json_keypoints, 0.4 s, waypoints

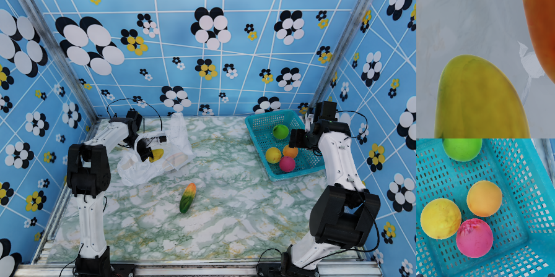R 403 -403 211, 50 -11 -86, -19 -98 2, 83. L 463 221 46, 9 -27 -96, -93 -37 2, 46. Camera -117 -46 879, 63 1 -77, 0 -100 -1
{"right": {"points": [343.7, -390.0, 314.3, 413.0, -352.7, 210.0, 393.9, -454.0, 212.1]}, "left": {"points": [452.1, 254.1, 160.5, 432.4, 209.1, 46.2, 493.6, 233.8, 45.0]}}

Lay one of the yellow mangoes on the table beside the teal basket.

{"right": {"points": [340.2, -391.3, 331.1, 416.4, -353.7, 231.9, 396.6, -455.0, 232.0]}, "left": {"points": [416.4, 205.8, 225.0, 416.4, 168.9, 110.0, 441.6, 179.7, 109.8]}}
